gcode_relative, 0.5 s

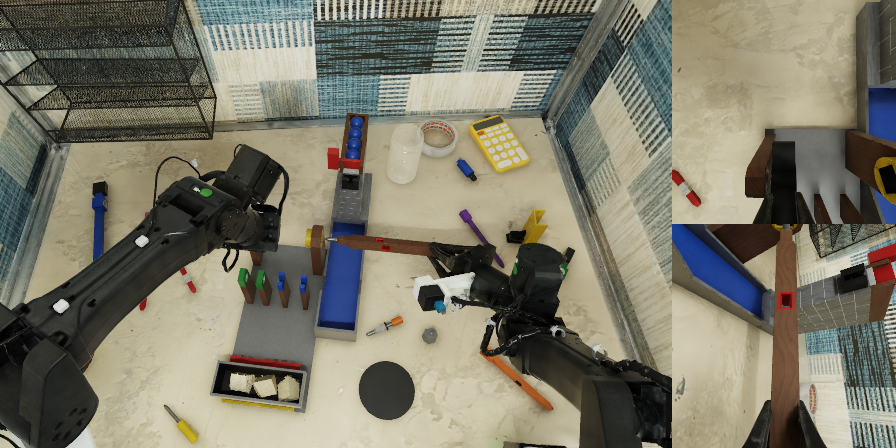R 355 -228 112, 73 60 -33, 47 -8 88, 18. L 397 76 133, 38 -6 -92, -17 -99 0, 16. Camera 19 -46 827, 49 -2 -87, -5 -100 -1

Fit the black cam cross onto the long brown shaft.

T1 G91 G1 X6.3 Y30.2 Z0.1 A-0.2 B0.3 C-0.8 S0.0
T2 G91 G1 X2.1 Y2.3 Z0.0 A-0.3 B-0.7 C0.0 S0.0
